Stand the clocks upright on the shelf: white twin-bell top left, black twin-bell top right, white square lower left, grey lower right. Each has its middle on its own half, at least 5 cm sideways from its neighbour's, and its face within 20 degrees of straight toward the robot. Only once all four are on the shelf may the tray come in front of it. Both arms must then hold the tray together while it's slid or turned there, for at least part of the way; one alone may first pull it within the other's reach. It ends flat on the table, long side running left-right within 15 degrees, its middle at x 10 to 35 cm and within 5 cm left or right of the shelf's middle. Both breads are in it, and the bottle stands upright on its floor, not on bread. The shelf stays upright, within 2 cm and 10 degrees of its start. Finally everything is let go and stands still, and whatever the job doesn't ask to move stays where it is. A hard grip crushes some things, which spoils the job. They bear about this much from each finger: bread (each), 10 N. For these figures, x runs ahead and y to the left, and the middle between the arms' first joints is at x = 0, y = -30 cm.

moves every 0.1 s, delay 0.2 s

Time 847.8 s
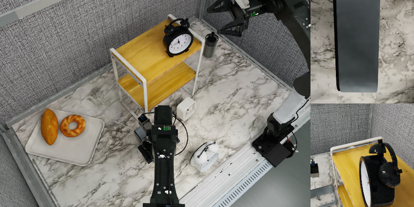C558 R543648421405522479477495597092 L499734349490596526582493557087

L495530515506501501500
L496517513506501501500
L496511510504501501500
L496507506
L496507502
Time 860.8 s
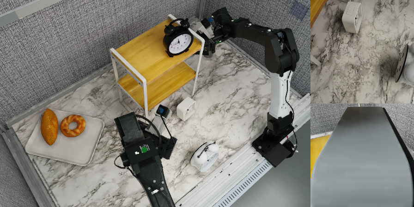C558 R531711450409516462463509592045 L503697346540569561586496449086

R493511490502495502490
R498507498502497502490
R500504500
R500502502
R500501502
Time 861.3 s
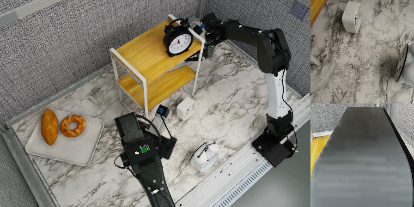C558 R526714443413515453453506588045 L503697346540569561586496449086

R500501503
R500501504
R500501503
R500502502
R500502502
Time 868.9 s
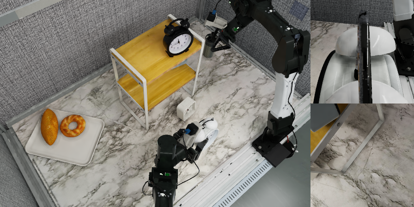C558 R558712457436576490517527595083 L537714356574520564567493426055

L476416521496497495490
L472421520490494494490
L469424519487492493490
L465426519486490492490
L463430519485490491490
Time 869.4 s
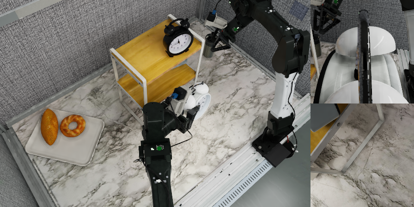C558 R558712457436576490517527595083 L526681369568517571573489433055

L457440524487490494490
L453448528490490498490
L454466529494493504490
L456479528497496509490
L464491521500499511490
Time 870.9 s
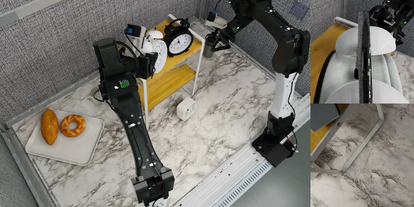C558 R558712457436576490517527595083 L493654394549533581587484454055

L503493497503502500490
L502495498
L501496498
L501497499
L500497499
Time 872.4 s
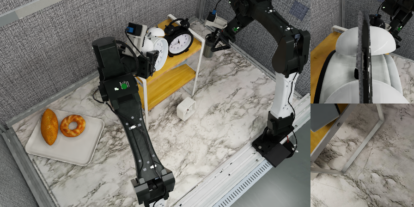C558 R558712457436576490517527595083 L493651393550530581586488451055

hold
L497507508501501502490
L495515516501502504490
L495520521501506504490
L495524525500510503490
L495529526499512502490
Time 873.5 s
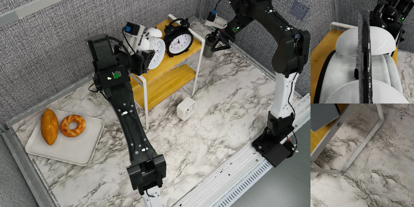C558 R558712457436576490517527595083 L491659402558530576581492442055

L502509500498503499490
L502509500498503499490
L502508500498502499490
L501508500498502499490
L501507501
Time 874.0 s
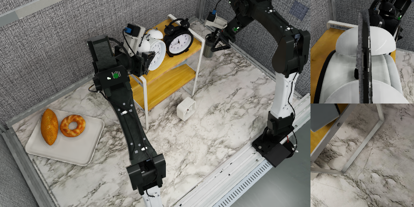C558 R558712457436576490517527595083 L491660402559530575580492440055

L501505500
L500505501
L500505501
L500505501
L499504501
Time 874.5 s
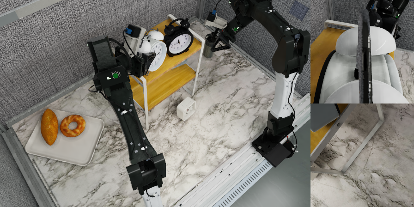C558 R558712457436576490517527595083 L492661401561530574579492439055

L499504502
L499504502
L499502502
hold
hold
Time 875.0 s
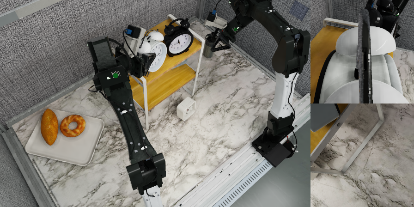C558 R558712457436576490517527595083 L492662401561531573578491439055

hold
hold
L500499500500500500539
L500500500500500500539
L499500500500500500532
L498503501
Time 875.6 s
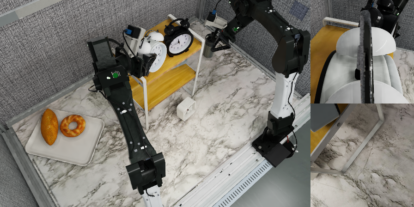C558 R558712457436576490517527595083 L492661401561530573578491438076

L498504501
L498504501
L498504501
L498504501
L498504501
L493501495499498500500
L487499489499497500500
L483496482498496500500
L485493476498497500500
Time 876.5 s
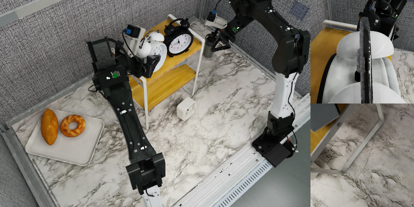C558 R558712457436576490517527595083 L491661401561529573578491438092

L491495468496497498500
L496496461496497497500
L504510449491494493500
L510524443487492490500
L520540442486492488494
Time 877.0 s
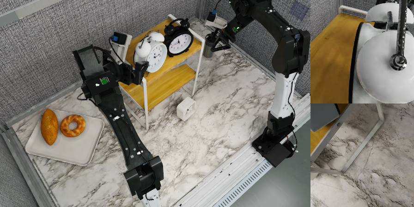C558 R558712457436576490517527595083 L482664394555534576583486446092

L523548447488491488494
L529556455491495488493
L532557464495498489500
L537558477500504491500
L543558486504509491500
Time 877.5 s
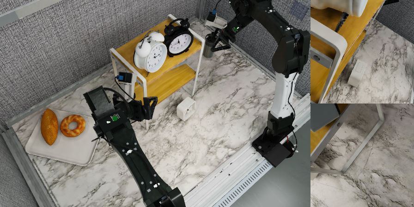C558 R558712457436576490517527595083 L491686370555541573583461459084

L551554497509516492500
L555551504513520492500
L554545512516521494500
L550544517517520495500
L540538525519515498500
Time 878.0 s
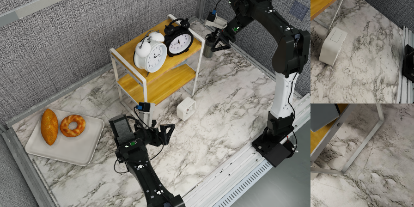C558 R558712457436576490517527595083 L508716364569536563571449451083

L533532530521511500500
L520522537525505502500
L511516542527501503500
L501510542529497504500
L497506541529495505500
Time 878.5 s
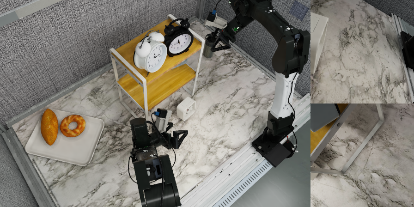C558 R558712457436576490517527595083 L522739373579527555560454435083

L494499537529493505500
L493495534529493505500
L494492528526493505500
L495492522523494504500
L498489514517495503500
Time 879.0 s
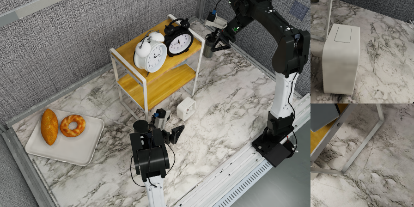C558 R558712457436576490517527595083 L519749386575515565566474430083

L500488508512497501500
L502488504508498501500
L503491502505499500500
L504495502
L504497501
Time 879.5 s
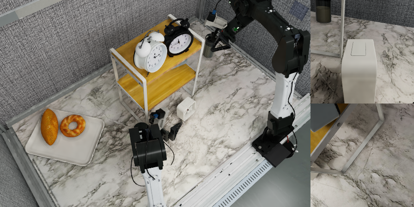C558 R558712457436576490517527595083 L517747390572507569570487429083

L504499501
L502500500
hold
hold
hold
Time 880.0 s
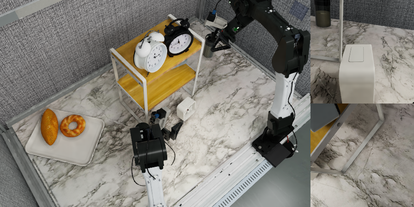C558 R558712457436576490517527595083 L518746390572505570570489429083

hold
L508508509
L517514519500502500500
L524516526
L525514528
L518508522
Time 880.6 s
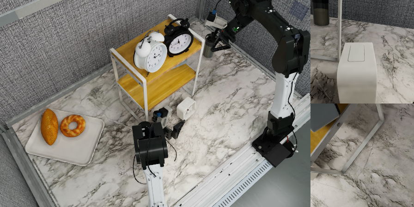C558 R558712457436576490517527595083 L522749393573505568569488428083

L512506517
L505504510
L502504507
L500503505
L500503504
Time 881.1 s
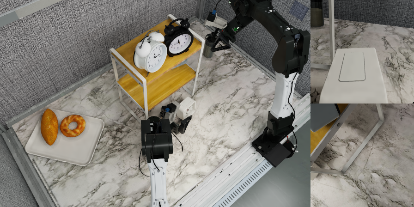C558 R558712457436576490517527595083 L529752400573504568568490427083

L500503502
L500503502
L501503501498500500460
L501503501498500500460
L500503501498500500460
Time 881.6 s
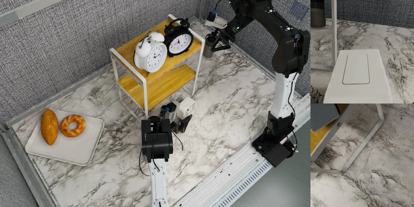C558 R558712457436576490517527595083 L529752401573504569569490428074

L500502500499500500460
L500501500499500500460
L500501499499500500460
L500501499499500500460
L501491495
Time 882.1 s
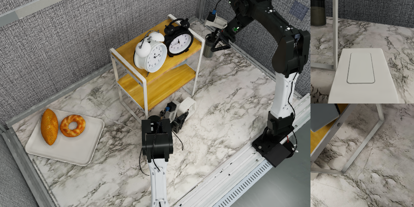C558 R558712457436576490517527595083 L529752401572505569569489428042

L503481491
L497465474
L491449459500500500490
L477443445503500501490
L467442438505500501490
L452455436506499501490
L447467435505500501490
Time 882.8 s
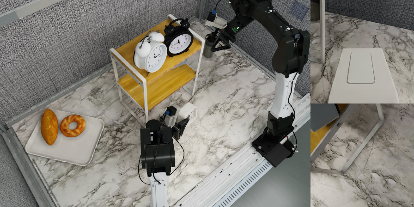C558 R558712457436576490517527595083 L526743387571510569570482431042

L443474440505499501490
L441475442506499501490
L438474453508496503490
L436474461508494504490
L437471483507495504490
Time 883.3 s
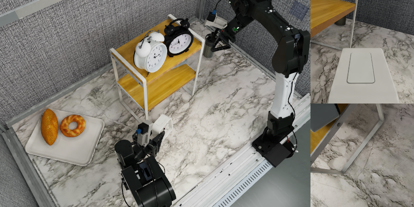C558 R558712457436576490517527595083 L498731366561508579579483441042

L436463503507496505490
L444457527506501505490
L450460540503504502490
L461465546500505499490
L470468546499505498490
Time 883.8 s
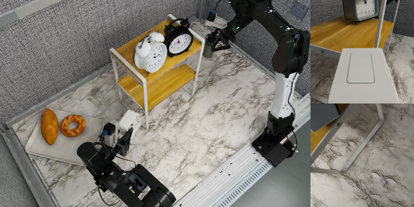C558 R558712457436576490517527595083 L469719367550506586586491450042

L483473538499505498490
L488477532499504497490
L494485517499502498490
L497490507
L500492501
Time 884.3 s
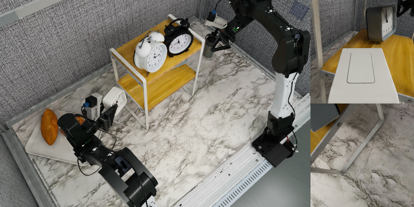C558 R558712457436576490517527595083 L457710385554506584584489447042

L500491500
L500490500503501502490
L500490500503501502490
L500492500503501502490
L501492500503501502490
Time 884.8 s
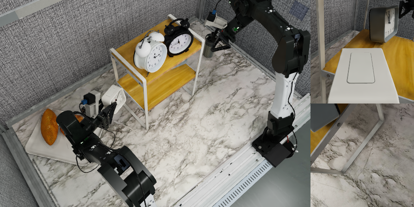C558 R558712457436576490517527595083 L457710386554506584584485447042

L501493500502501502490
L501495499
L502496499
L502499498
L502500498
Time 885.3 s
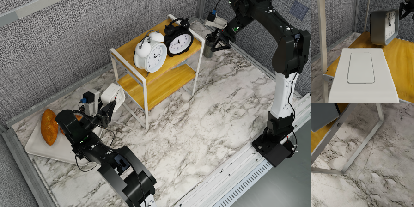C558 R558712457436576490517527595083 L456708387554506584584487447042

L502500498
L502500499
hold
hold
hold
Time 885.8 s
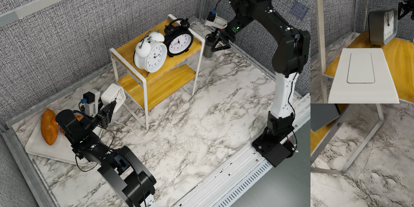C558 R558712457436576490517527595083 L457708386555506584583488446042

hold
hold
hold
hold
hold
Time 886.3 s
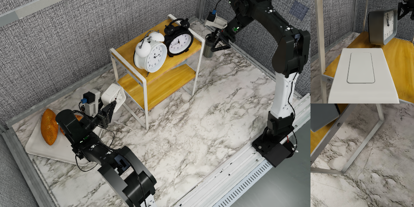C558 R558712457436576490517527595083 L457708386555506583583488446042

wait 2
L512501509501504500490
L524501519501507500490
L535501526501510500490
L536503529501510499490
L530506528500508499490
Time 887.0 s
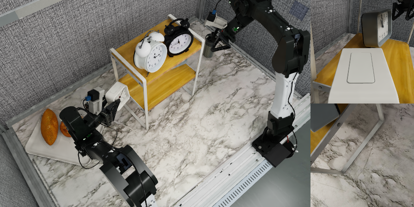C558 R558712457436576490517527595083 L463707389559505580580489441042

L526510528499507499490
L522513526499505499490
L520514526499504500490
L510519521
L501521516
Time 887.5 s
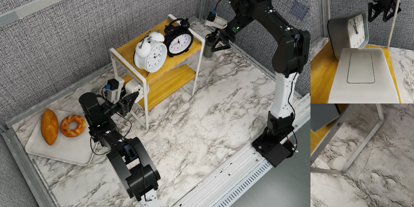C558 R558712457436576490517527595083 L479707397572504570570490429042

L494517512499497500490
L492514510500496500490
L492512508499497499490
L492512508499497499490
L492513508498497499490
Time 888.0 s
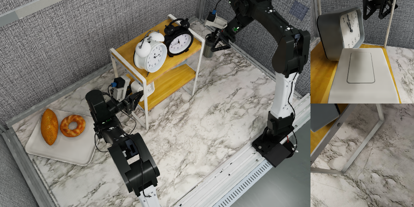C558 R558712457436576490517527595083 L483709400574504568568490427042

L492513507498497499490
L493511506498497499490
L495504504
L497501503
L498501502
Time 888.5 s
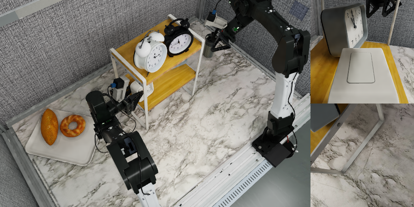C558 R558712457436576490517527595083 L482712401573504568568489428042

L498501502
L499501501
hold
hold
hold
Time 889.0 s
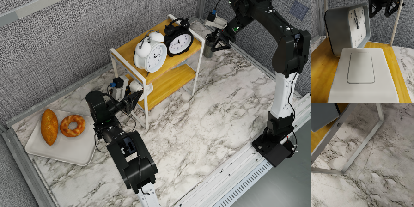C558 R558712457436576490517527595083 L481712402572504569569489429042

L500501500499500500531
L500501500499500500531
L500501500499500500527
L501502499
L501502499
hold
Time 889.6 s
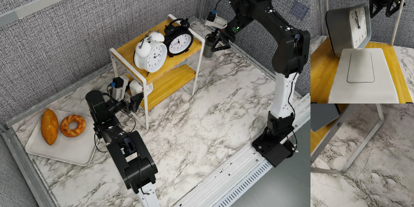C558 R558712457436576490517527595083 L481712402572504569569489429072

hold
hold
L494498493
L488497487
L483495481500499500500
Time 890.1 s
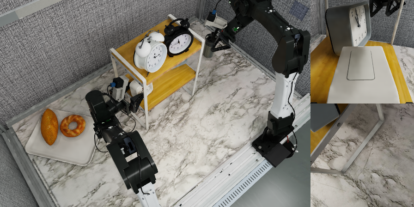C558 R558712457436576490517527595083 L481713402572505569569488429072

L478492475
L473497471495492499500
L470502469490486499500
L466518467479476502489
L462532469470469505489
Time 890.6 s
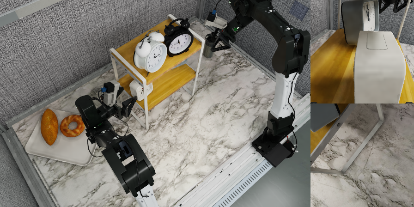C558 R558712457436576490517527595083 L472714397567507574574485435072

L462545468463467511484
L462553465458467516489
L463556459454471522483
L462552455453475527488
L462543451452482531494
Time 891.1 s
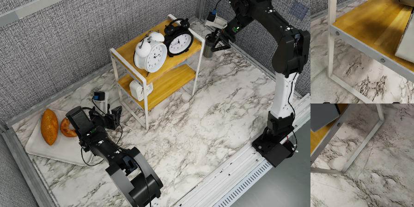C558 R558712457436576490517527595083 L458725387534542584594478473048

L464537447451487534500
L467533445450493534500
L470534442448497532500
L472532443449500529500
L474528444451502526500
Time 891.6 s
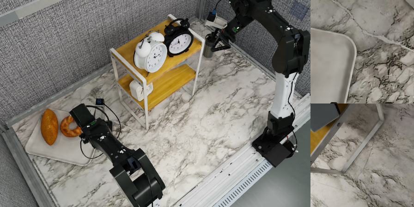C558 R558712457436576490517527595083 L444740372493587549600509497040

L479518452458504522500
L482508461465504518500
L487501474477503512500
L492498483486501508500
L497498489492500504500
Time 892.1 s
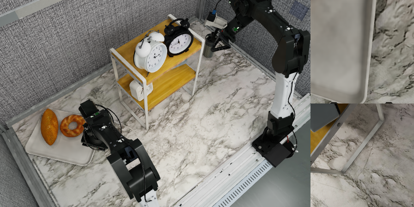C558 R558712457436576490517527595083 L436749357468595503593532481040

L500499494496500502500
L501499496
L502500497
L502500498
L502500498
